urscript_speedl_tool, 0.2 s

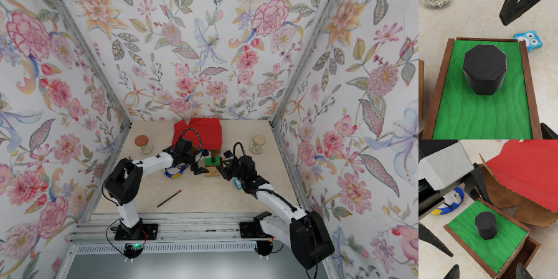R 64 732 408, -67 44 60, 70 10 71, 51. L -15 779 439, 81 58 5, 8 -2 -100, 88. Camera 881, 0 78 63, 100 0 0

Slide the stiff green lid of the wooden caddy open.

speedl(in_tool([0.004, -0.001, 0.003, 0.03, 0.02, -0.01]), a=5) # right
rq_move(121) # right
speedl(in_tool([0.000, 0.000, 0.000, 0.00, 0.00, 0.00]), a=5) # left
rq_move(18) # left
